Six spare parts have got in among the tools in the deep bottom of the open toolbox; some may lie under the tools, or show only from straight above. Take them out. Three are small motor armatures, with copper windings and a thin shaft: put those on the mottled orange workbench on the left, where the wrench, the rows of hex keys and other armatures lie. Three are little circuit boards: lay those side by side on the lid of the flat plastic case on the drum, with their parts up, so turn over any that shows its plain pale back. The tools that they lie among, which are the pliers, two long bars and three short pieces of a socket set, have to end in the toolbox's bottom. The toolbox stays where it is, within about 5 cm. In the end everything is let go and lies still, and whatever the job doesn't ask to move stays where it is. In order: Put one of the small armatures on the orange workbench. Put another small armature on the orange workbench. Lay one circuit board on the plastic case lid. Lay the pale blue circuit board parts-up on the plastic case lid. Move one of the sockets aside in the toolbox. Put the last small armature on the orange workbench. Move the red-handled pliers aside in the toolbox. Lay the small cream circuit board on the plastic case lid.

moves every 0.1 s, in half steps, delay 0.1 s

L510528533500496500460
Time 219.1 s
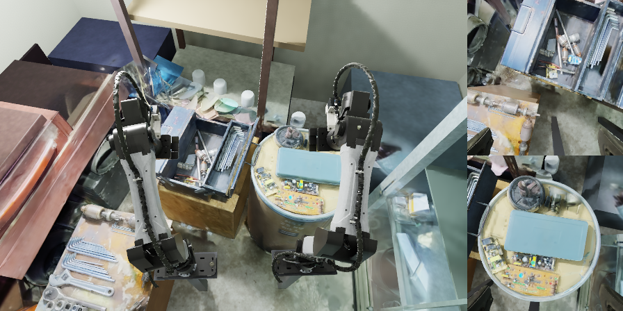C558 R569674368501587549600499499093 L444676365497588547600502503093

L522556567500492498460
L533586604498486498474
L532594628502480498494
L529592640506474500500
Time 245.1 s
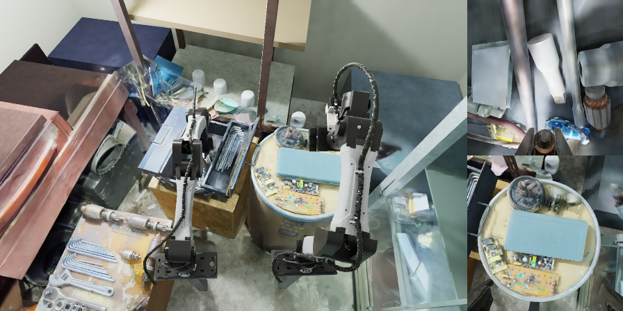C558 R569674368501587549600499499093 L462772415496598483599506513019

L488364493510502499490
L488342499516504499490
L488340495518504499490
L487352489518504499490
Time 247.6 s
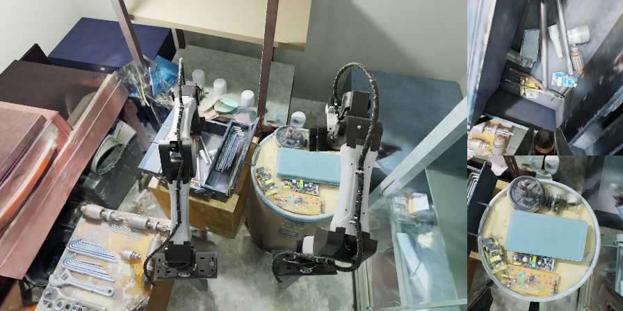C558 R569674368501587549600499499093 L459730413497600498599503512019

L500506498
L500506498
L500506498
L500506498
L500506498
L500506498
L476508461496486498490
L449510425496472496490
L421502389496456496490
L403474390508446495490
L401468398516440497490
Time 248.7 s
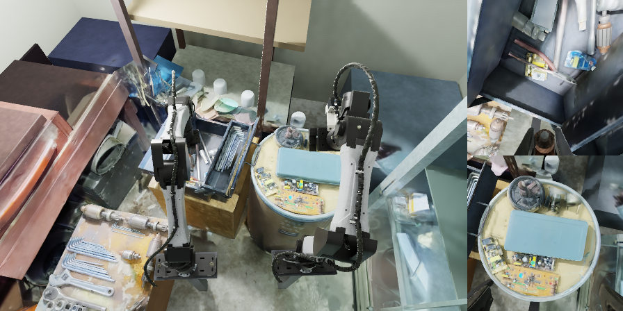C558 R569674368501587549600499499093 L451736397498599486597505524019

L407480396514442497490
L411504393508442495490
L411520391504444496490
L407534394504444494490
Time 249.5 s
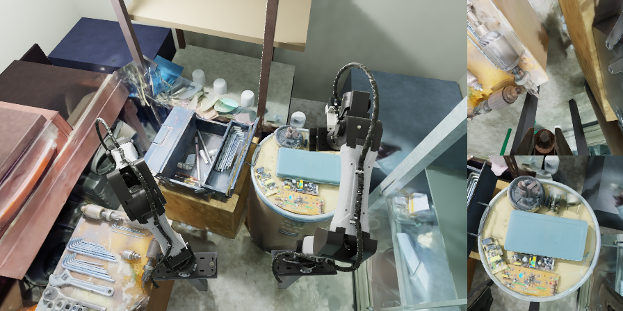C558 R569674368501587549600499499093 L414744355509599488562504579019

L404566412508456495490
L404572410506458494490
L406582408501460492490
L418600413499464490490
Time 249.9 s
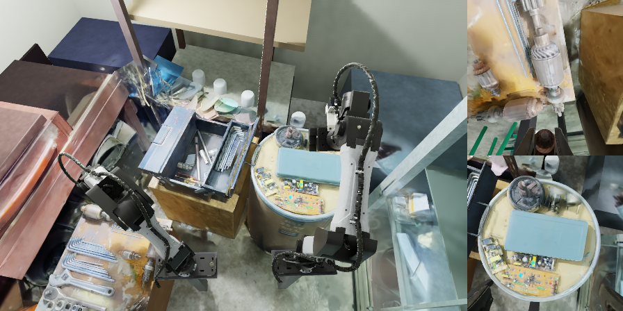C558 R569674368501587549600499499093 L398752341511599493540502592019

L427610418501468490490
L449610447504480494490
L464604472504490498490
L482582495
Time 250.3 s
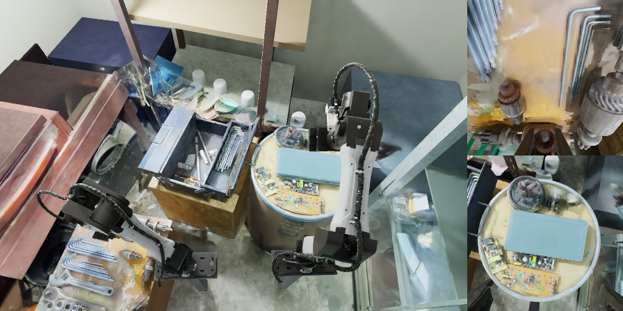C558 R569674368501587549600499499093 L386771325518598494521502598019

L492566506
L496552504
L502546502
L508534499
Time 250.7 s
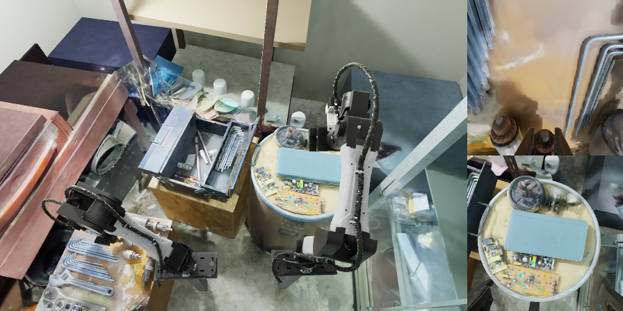C558 R569674368501587549600499499093 L384779326516599495522502598019

L512522499
L514514499
L516512497502500494490
L518512497502500494490
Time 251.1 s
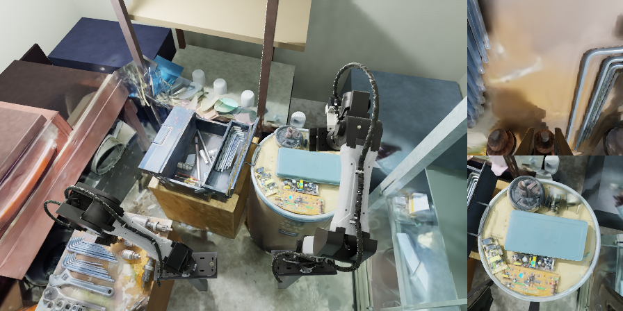C558 R569674368501587549600499499093 L383781327514599495522501598019

L518510497502500494490
L518508497500500494490
L512504497
L506502498
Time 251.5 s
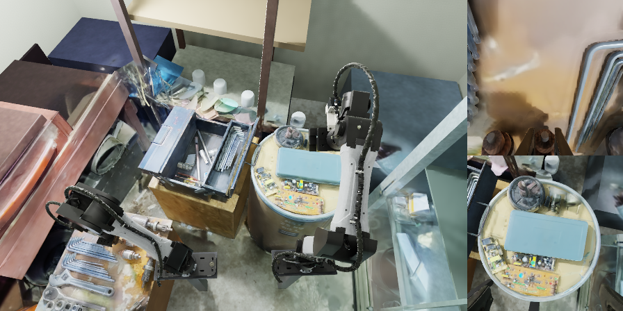C558 R569674368501587549600499499093 L385782326516599496522501598019

L506500498
L504500498
L504500498
hold
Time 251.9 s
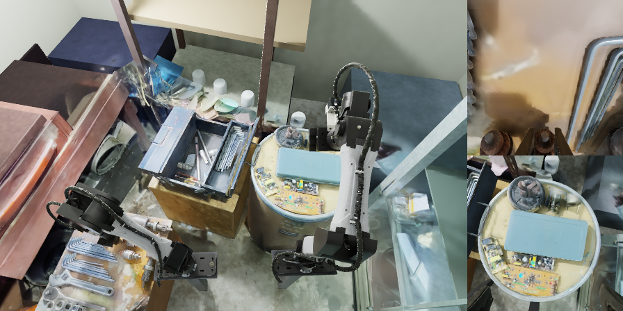C558 R569674368501587549600499499093 L385782326517598496522500598019

hold
L502492500500500498514
L500486500500500498513
L500472500500500500510
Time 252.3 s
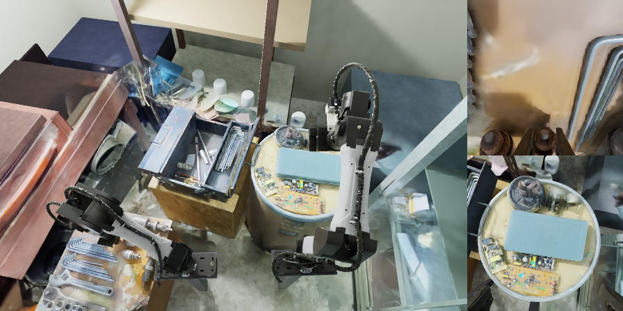C558 R569674368501587549600499499093 L386782326519598495522500598030

L492462503
L486436505502500506500
L482412507503500508500
L495380522505500508500
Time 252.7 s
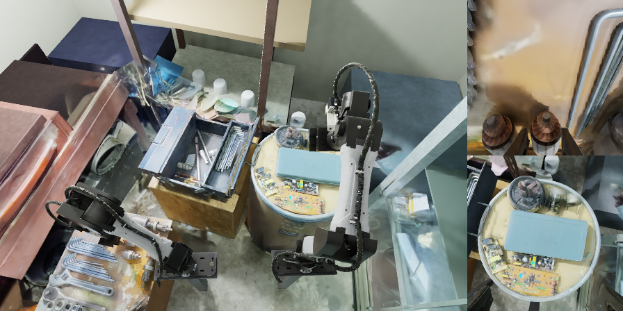C558 R569674368501587549600499499093 L388777325521598494522501598030

L510358535506502508500
L544364563508502507500
L574378587508502505500
L597398600510502503500
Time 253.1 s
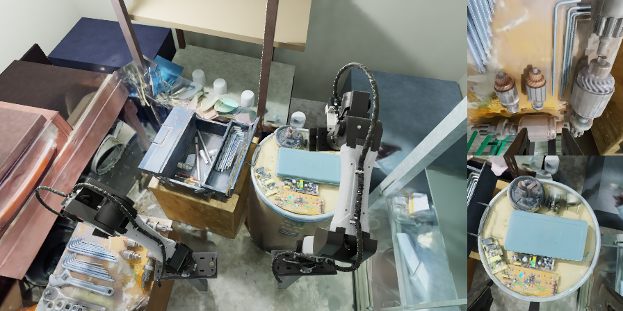C558 R569674368501587549600499499093 L392757333516599498526498597030

L608414597510498499500
L608418593510494499500
L604416596510492501500
L602416598512492501500
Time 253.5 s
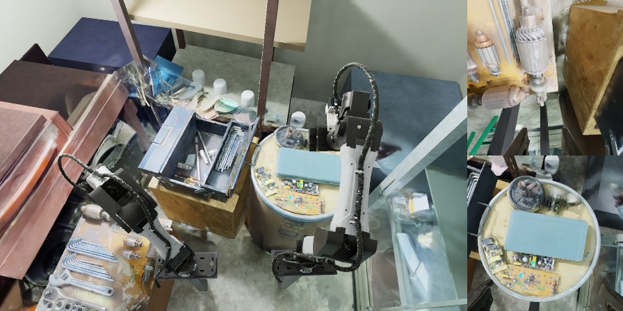C558 R569674368501587549600499499093 L408746347517598500531494595030

L601414602512492501500
L597420610514490503500
L601428614514490501500
L608446615514490499500
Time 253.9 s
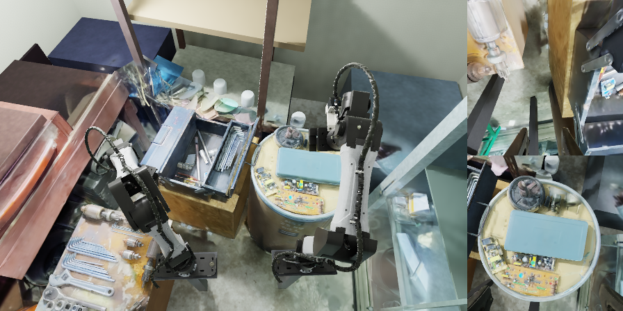C558 R569674368501587549600499499093 L429735365518598504535490593031

L608460617514490495500
L610486619512492493500
L610506619507492492500
L610516623507492492500
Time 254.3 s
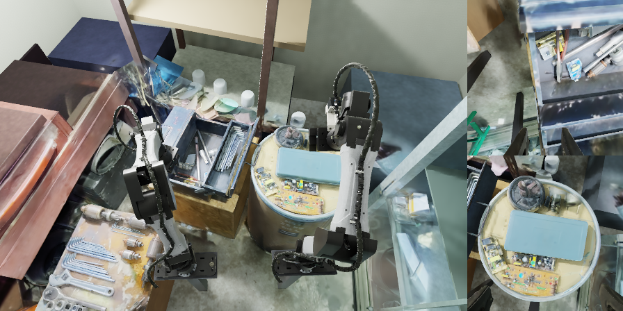C558 R569674368501587549600499499093 L445731380521598507537486592031

L610516629511494491500
L593548610512494493500
L579582583510494497500
L551606551504494502500
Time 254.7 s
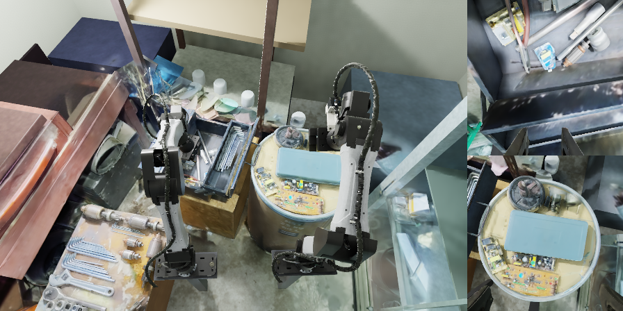C558 R569674368501587549600499499093 L464740396525597505538485591031

L532612534500494504500
L518598527500492504500
L510582527500490504500
L506566528500486500500
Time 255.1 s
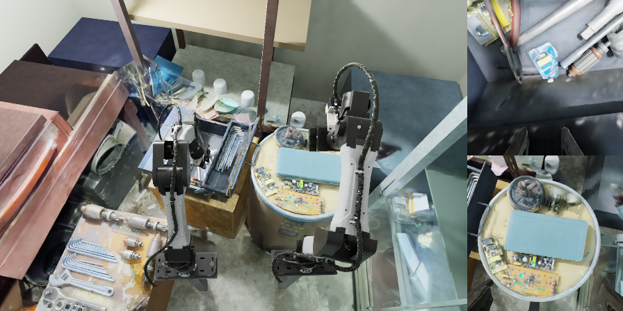C558 R569674368501587549600499499093 L469757396526597499536491593031

L504560526498484498500
L502556526496482496500
L500552528496482494500
L502532532502486496500
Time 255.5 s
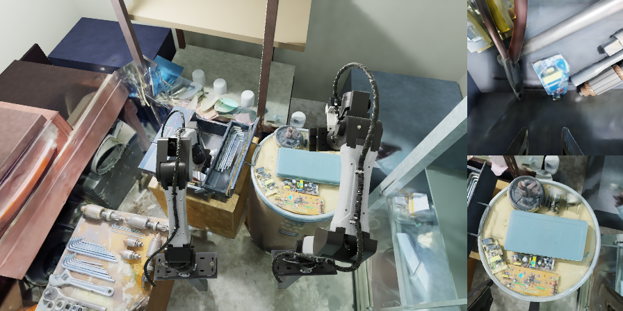C558 R569674368501587549600499499093 L469767395527596493531498595031

L500512530506490498500
L500498528510492499500
L500496528510494499500
L498496528510494499500
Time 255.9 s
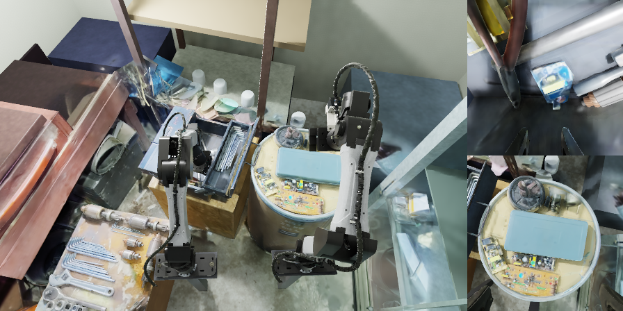C558 R569674368501587549600499499093 L469769396528596493528499596031

L498496526508496499500
L497496522508496499500
L499498516506498500500
L499500508
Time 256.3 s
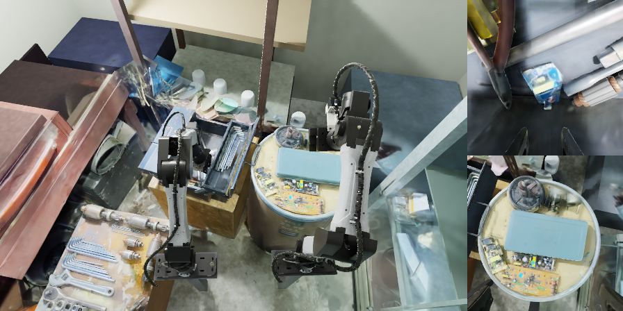C558 R569674368501587549600499499093 L469769399528596497526495596031

hold
hold
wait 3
L496522496496492502506
L492544495494486502506
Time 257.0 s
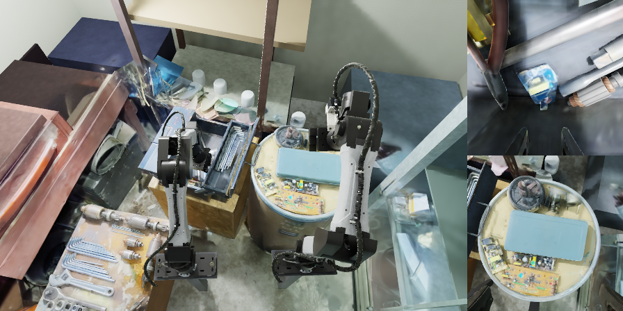C558 R569674368501587549600499499093 L469769400528596498526495597033

L490560495492480505500
L490564493492478506500
L491554491492482506500
L494542492494484506500
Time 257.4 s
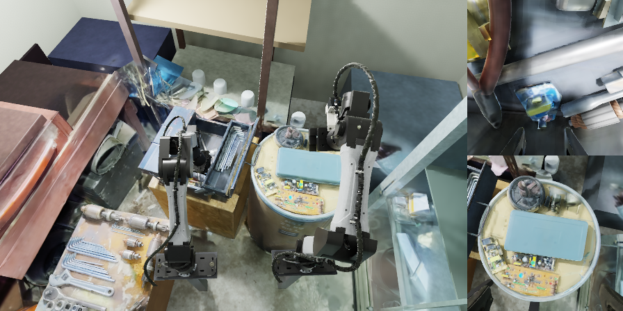C558 R569674368501587549600499499093 L468777400528596497516498599036

L494534492497488508500
L494532492497488508500
L493526488497492508500
L495524486496496506500
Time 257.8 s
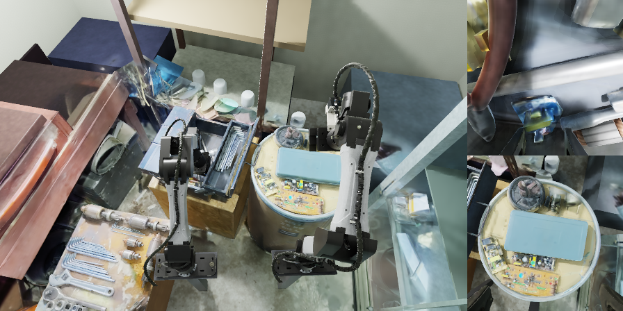C558 R569674368501587549600499499093 L468779400528596498510499599036

L495524486496498506500
L495524486496500506500
L495524486496500506500
L495524486496500506500
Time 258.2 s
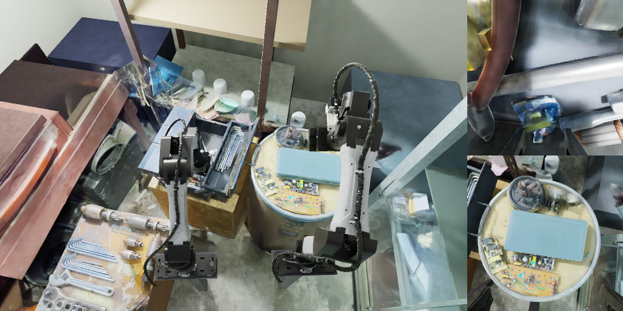C558 R569674368501587549600499499093 L468779400528596498509499600036

L495524486496502506500
L495524486496502506500
L493512482496502506500
L491500479496502506500
L492500476496502506500
L497494482
L498494494
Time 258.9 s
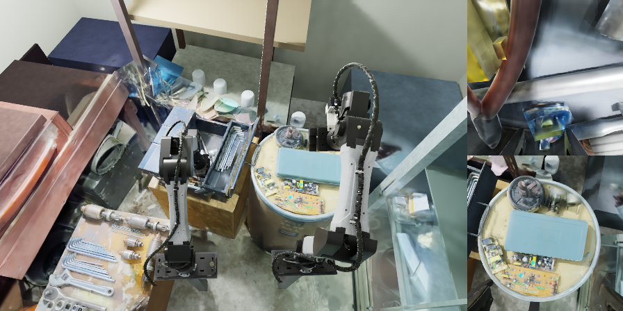C558 R569674368501587549600499499093 L467781398526596496509501600036

L498498500
L500502502
L500506502
L500506502
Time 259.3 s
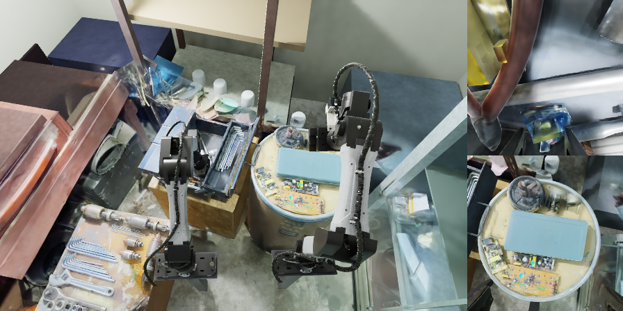C558 R569674368501587549600499499093 L467781398526597497509500600036

L502508500
hold
L500498504
L500496504
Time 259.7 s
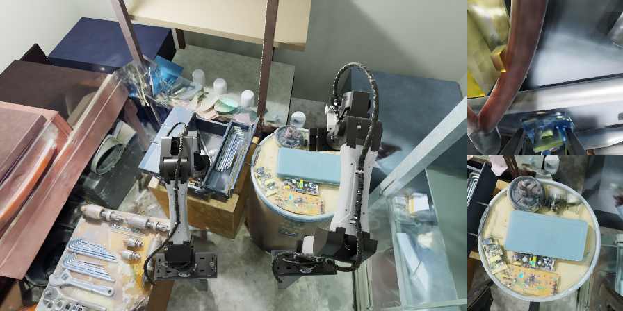C558 R569674368501587549600499499093 L467782398526597497509501600036

L500496504
L500496502
hold
hold
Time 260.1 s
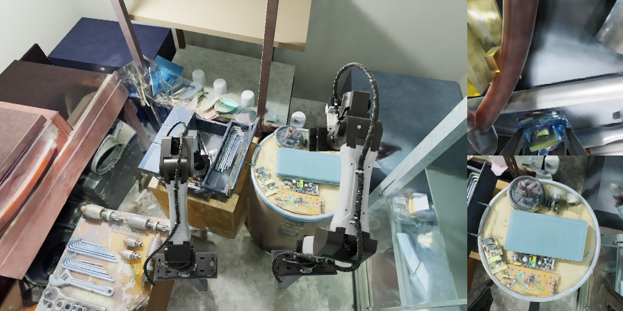C558 R569674368501587549600499499093 L467782399525597497509500600036

hold
hold
hold
hold
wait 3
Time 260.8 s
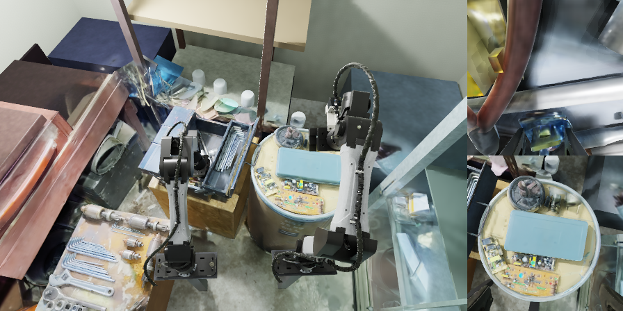C558 R569674368501587549600499499093 L467782398525597497509501600036

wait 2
L500498502502500500495
L500498502502500500495
L500498502502500500490
L500498502502500500490
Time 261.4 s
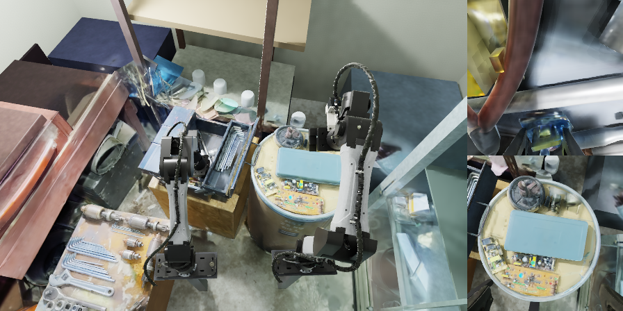C558 R569674368501587549600499499093 L467782398525597497510501600029

L500498502502500500490
L500498502502500500490
L500498502502500500495
L500498502502500500495
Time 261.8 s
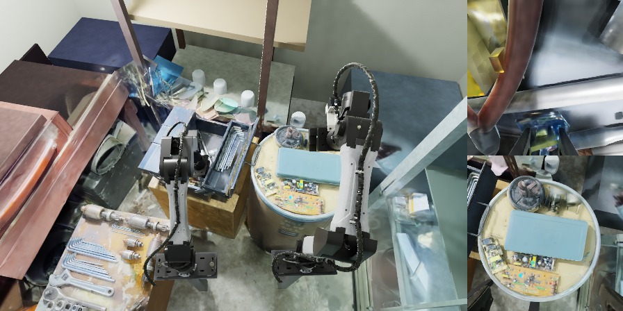C558 R569674368501587549600499499093 L467782398525597497510501600025

L500498500500500500495
L500498500500500500505
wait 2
L494486502502504506500
L488474507505508514500
L484462507508516524500
L486452505510522531500
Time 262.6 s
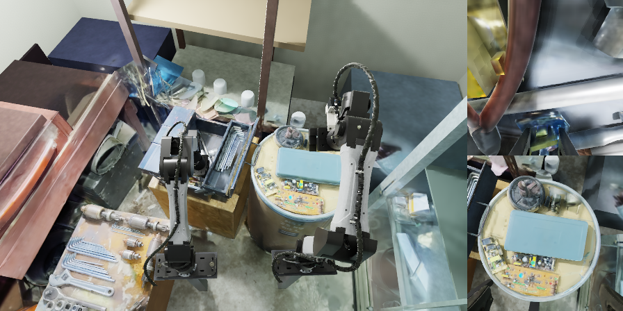C558 R569674368501587549600499499093 L466781399522598497511500599025

L490444501508526534500
L492442497506526532500
L486442497502526530500
L482444495500526528500
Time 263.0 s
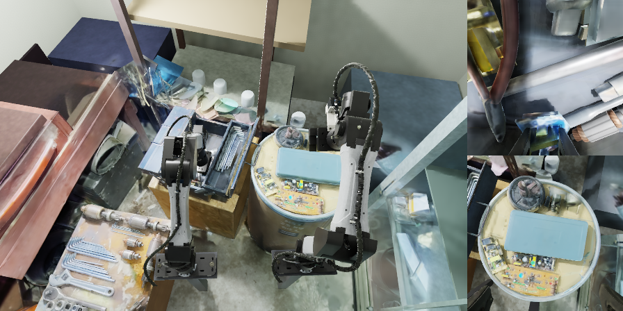C558 R569674368501587549600499499093 L465773400506600502525497597025

L478444495500526528500
L476440504502528528500
L475428510504530526500
L475422516504530524500
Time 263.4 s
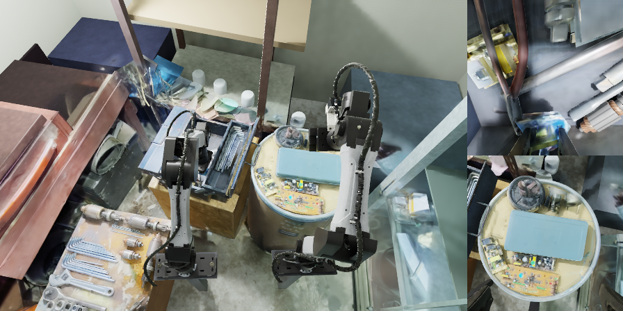C558 R569674368501587549600499499093 L463768399496600501536501593025

L477412514499528510500
L481406511494524498500
L484400505487518479500
L486398497480510463500
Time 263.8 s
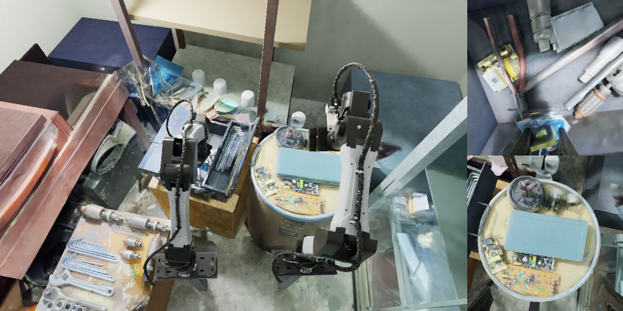C558 R569674368501587549600499499093 L461756403493600502549502587025

L493398488475504453500
L504408476471502450500
L531420458469500458500
L551428447468498464500
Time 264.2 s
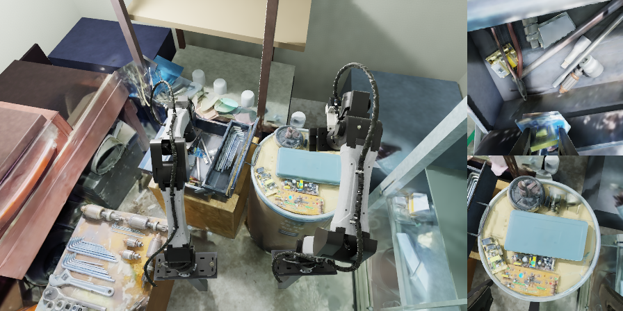C558 R569674368501587549600499499093 L457737406513599500548494587025

L545456449470498476500
L534478464477498483500
L522502473481500491500
L515512479486500493500
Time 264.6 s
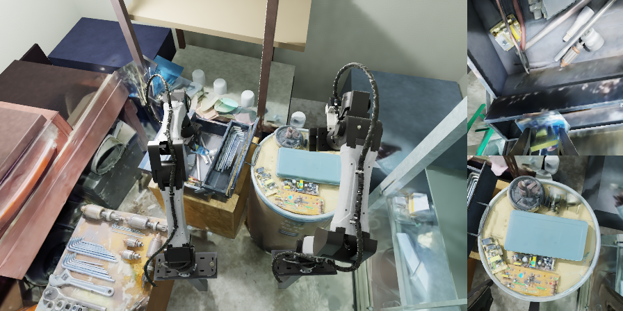C558 R569674368501587549600499499093 L461730402521597492548497588025

L513512487490498495500
L511512491490498497500
L509512491492500497500
L506508496494498498500
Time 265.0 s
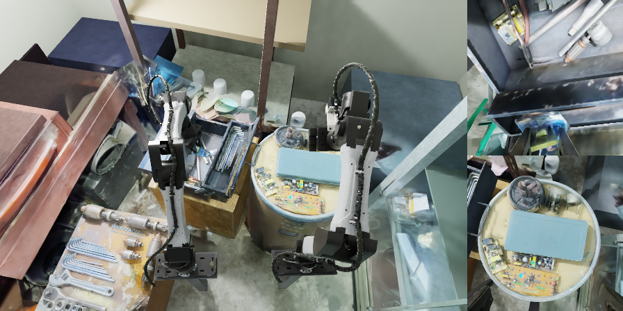C558 R569674368501587549600499499093 L462732400523597488548500588025

hold
L500494502
L500496504
L500496502
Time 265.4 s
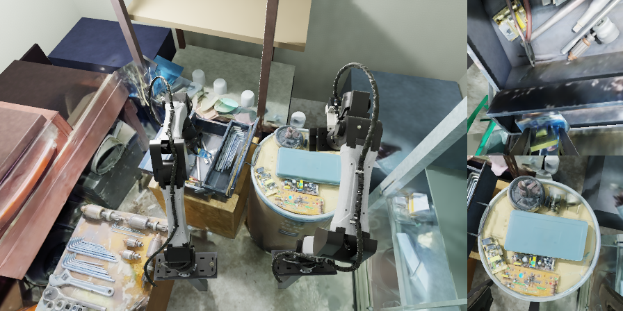C558 R569674368501587549600499499093 L463732400523596487547500588025

hold
hold
R533498478497498492500 L532470496506502500500
R565496454495498482500 L564442494512502499500
R593500426492496474500 L603414485518504497500
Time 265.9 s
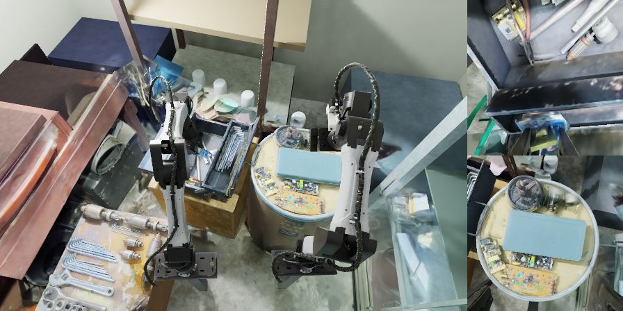C558 R571674368503587549600498498093 L465731400523596487547501588025

R596504408490490471500 L625388480526502494500
R576514409488484473500 L637388473526500492500
R555524422486482477500 L638408467523496488500
R533526448487480485500 L642440467517494487500
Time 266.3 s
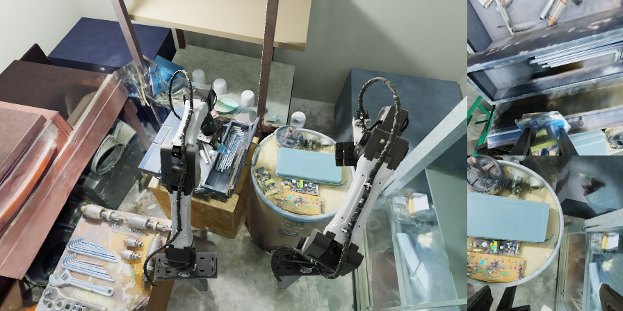C558 R590675353518588545598482494093 L489716395525597496553490585025

R522524463489482489500 L644460469515494485500
R516518473494484492500 L649466476517492483500
R512516475496488494500 L651464478519492483500
R505508486498490496500 L653464484519492481500
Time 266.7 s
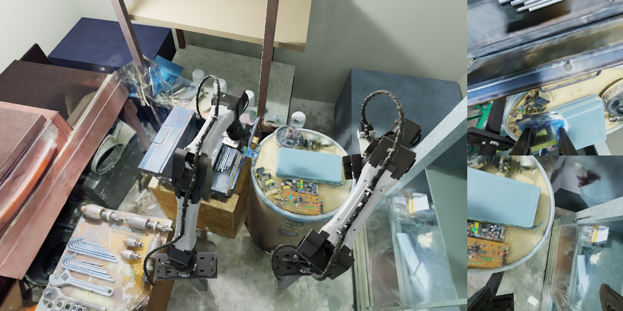C558 R594678347520589540597478501093 L514714388529596498553486583025

R500502494500492498500 L656464490517492481500
R496502500502492500500 L658468500517492479500
R496502500 L663482506513492481500
R496502500 L657516506505492488500
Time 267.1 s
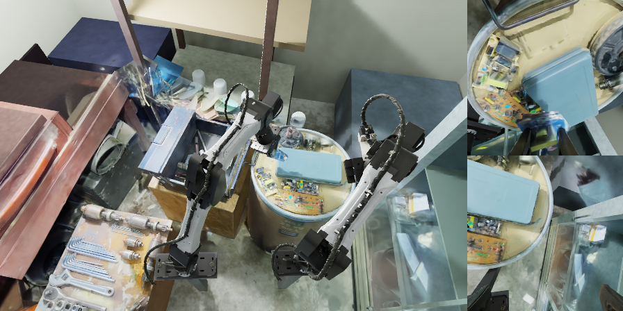C558 R595679346520589540597476503093 L540709383537593504553476581025

R494502502 L653536504501492490500
R496500500 L611558507498492498500
L569572508494490504500
L529566512495492508500
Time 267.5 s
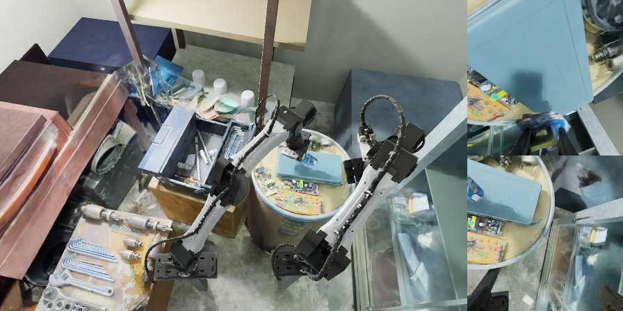C558 R594679346519589542597477505093 L563717380540592501553476582025

L507556518497492508500
L503540520500494506500
L503532518500496504500
L503520518
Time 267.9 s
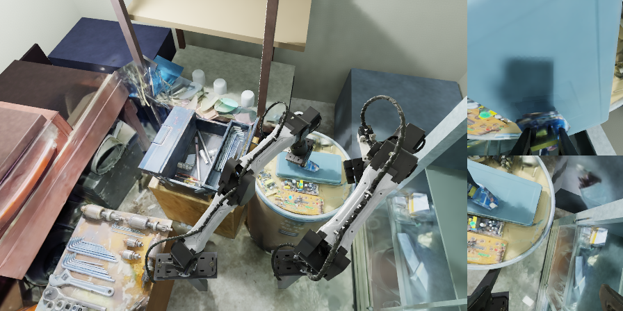C558 R594679346519589542597477505093 L564725381536593498551482584025

L501514516
L497506514
L499502516506498500500
L499502516506498500500
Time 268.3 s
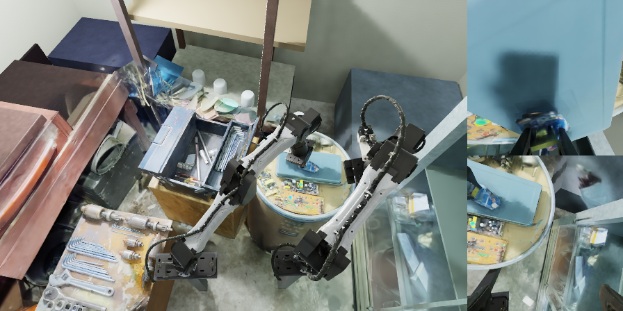C558 R594679346519589542597477505093 L564727381535593497551483584025

L499502516506498500500
L501502514
L503502510
L500502506
